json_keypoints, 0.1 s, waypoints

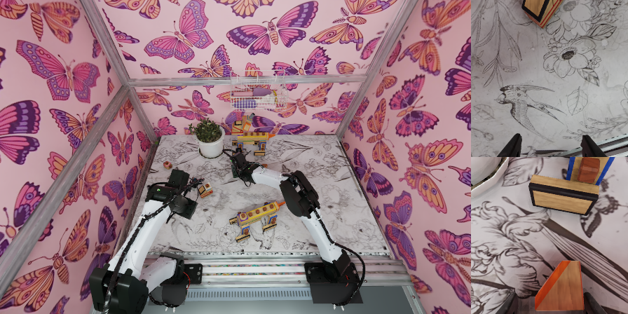R 504 45 18, 69 14 -71, 20 -98 1, 53. L 213 264 146, 26 -5 -97, -40 -91 -6, 48. Camera -121 59 908, 62 1 -79, -1 -100 -2
{"right": {"points": [421.7, 29.0, 103.6, 496.7, 80.7, 17.5, 511.4, 9.7, 18.2]}, "left": {"points": [182.2, 269.1, 261.7, 199.2, 232.3, 143.7, 226.7, 294.8, 148.0]}}

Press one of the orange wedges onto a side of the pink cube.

{"right": {"points": [425.1, 26.2, 102.5, 501.3, 78.9, 17.8, 515.4, 6.7, 17.5]}, "left": {"points": [182.4, 269.3, 261.7, 198.8, 231.7, 143.7, 226.9, 295.5, 148.0]}}
